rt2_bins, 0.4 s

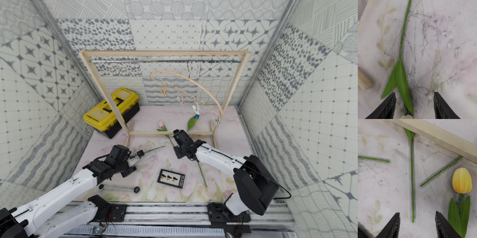R 303 -71 75, 44 23 -87, 46 -89 0, 48. L 223 200 64, 43 -17 -89, -78 -56 -27, 53. Camera -40 -58 794, 63 0 -78, 0 -100 0

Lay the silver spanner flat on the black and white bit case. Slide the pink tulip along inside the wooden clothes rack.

0 125 131 128 127 131 129 122 70 126 131 173 190 60 110
